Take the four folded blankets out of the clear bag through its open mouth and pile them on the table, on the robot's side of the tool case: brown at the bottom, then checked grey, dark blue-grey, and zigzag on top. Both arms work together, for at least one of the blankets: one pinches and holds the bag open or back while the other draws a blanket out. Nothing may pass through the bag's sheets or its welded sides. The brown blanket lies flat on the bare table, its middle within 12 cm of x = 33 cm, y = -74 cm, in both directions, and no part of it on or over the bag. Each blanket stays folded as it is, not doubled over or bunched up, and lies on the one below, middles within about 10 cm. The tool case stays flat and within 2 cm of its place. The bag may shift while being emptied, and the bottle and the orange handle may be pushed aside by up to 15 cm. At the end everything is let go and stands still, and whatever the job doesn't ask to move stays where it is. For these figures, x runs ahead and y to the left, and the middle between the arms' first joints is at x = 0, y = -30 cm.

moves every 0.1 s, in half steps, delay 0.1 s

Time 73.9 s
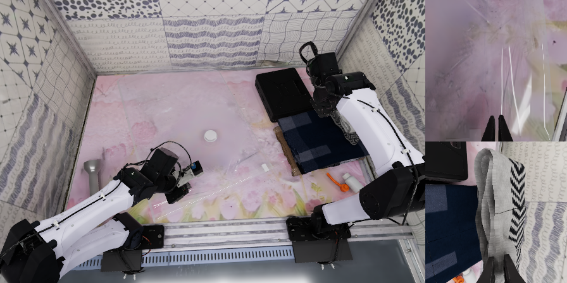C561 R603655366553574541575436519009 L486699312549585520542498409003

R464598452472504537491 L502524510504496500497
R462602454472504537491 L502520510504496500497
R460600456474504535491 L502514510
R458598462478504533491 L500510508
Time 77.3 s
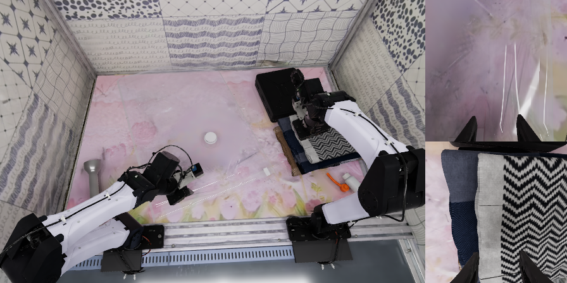C561 R588682357519595522593475526043 L485700313548585523544499410041

R474424491 L480420501
R477424477 L472420495
R480422465 L465422488496504502500
R480418457 L461422484496506502500
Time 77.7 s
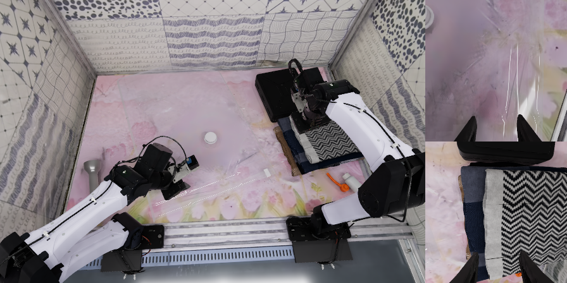C561 R584671356519595524593475526043 L482688315548583526546501411041

R484422457 L463432480494506502500
R488430457 L469440478494508502500
R496452466 L481462477494508502500
R499470476 L491478480494508502500
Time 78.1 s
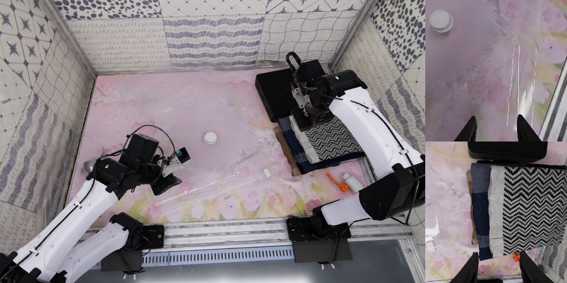C561 R582662352520595523593475526043 L477679315548584526546501411041

R501482486 L497488484496508500500
R498484494 L498488490
R496482498506498502500 L502484496
R496484500506498502500 L502484498
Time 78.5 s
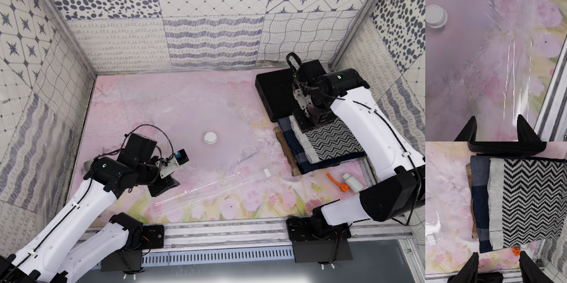C561 R582661350520596521593475526043 L477679313547585522544499410041

R496486500506498502500 L502486498
R498494500 L502490500
L500496498
hold
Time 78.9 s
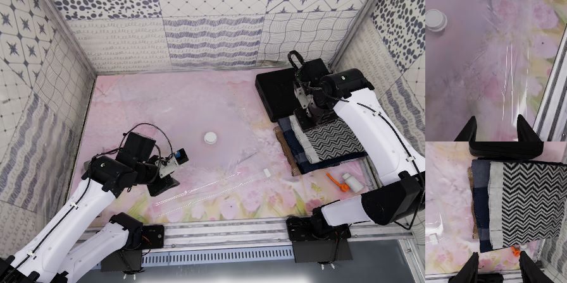C561 R582659350519595524593475525043 L477677313549585522543499410041

hold
hold
hold
hold
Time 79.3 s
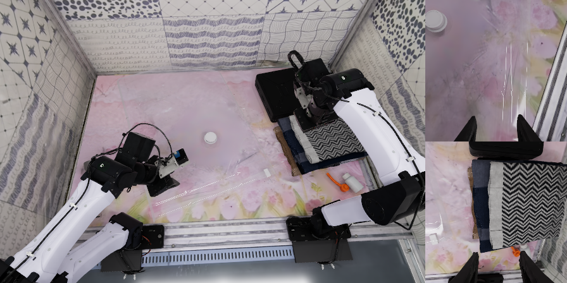C561 R582659350519595524593475525043 L477677313549584522543499410041

hold
hold
hold
hold
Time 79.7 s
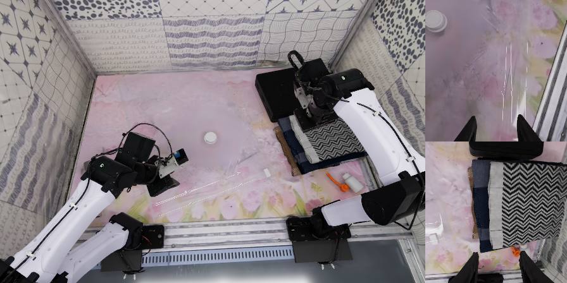C561 R582659350519595524593475525043 L477677313549584522543499410041

hold
hold
hold
hold
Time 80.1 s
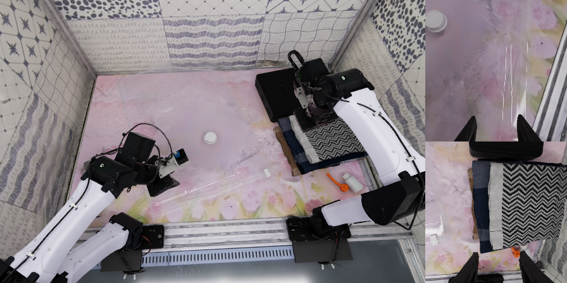C561 R582659350519595525593475525043 L477677313549584522543499410041

hold
hold
hold
